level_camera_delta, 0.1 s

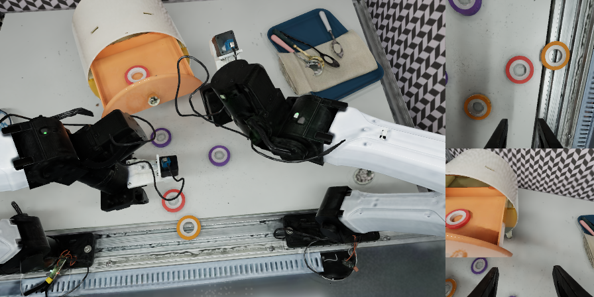R -8 489 364, -36 48 80, 91 -1 41, 62. L -169 608 185, 28 96 3, 19 -3 -98, 31. Camera 713, -1 91 42, 100 1 0

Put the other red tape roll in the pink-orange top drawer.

R500500500500500500499 L527519499503495499499
